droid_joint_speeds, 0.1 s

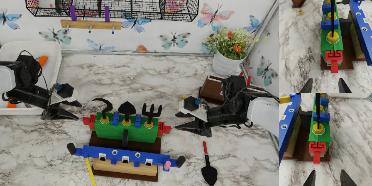R joints -1 97 60 -41 -52 -81, 321 -178 116, 16 80 -58, 99 -12 10, 41. L joints -3 114 83 -58 55 97, 357 154 116, -3 -81 -58, -99 12 -11, 42. Camera 1 -4 698, 59 -7 -80, -3 -100 6

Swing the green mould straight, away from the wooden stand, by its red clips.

[0.00, -0.01, 0.00, 0.01, 0.00, 0.00, 0.56, 0.01, 0.01, 0.02, -0.05, -0.01, 0.01, 0.56]
